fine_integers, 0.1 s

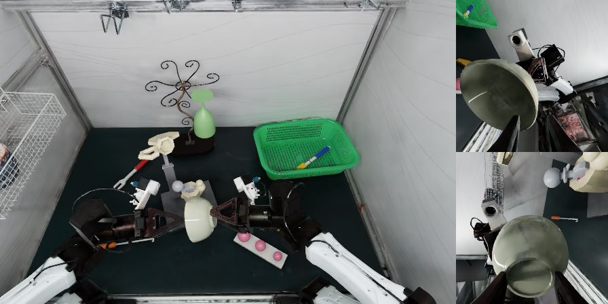R 183 -40 243, 13 97 -20, 16 -22 -96, 53. L 154 61 275, 14 -99 -2, -38 -7 92, 34. Camera -140 -65 878, 65 0 -76, -1 -100 0
18267,-3997,24262,-17804,-488,-2291,5299,15398,6050,27540,15880,-2076,4190,3418

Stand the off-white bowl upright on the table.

18258,-3995,24264,-17802,-492,-2286,1166,15900,4686,28242,15632,-2305,4064,3352
